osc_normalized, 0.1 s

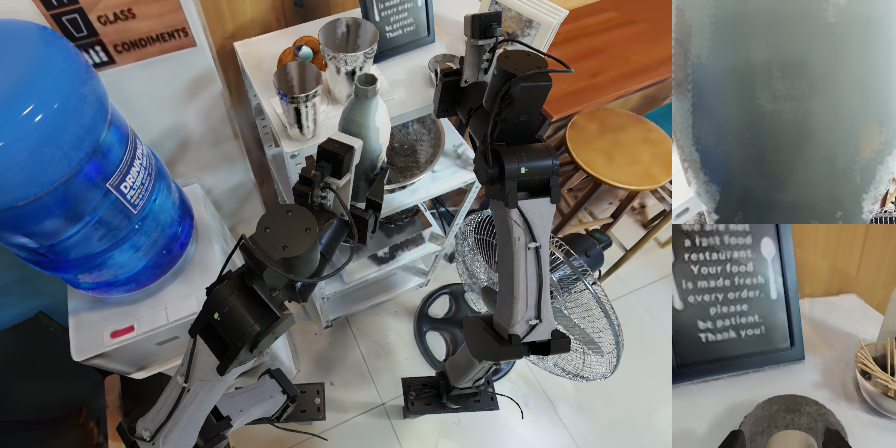R 437 -157 47, 98 13 -14, 13 -99 1, 42. L 232 7 55, 86 -51 -2, -51 -86 0, 61. Camera -83 47 458, 50 0 -87, -5 -100 -2

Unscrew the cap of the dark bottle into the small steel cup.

[0.000, 0.000, 0.000, 0.000, 0.000, 0.000, 0.08, 0.000, 0.000, 0.000, 0.000, 0.000, 0.000, 0.55]
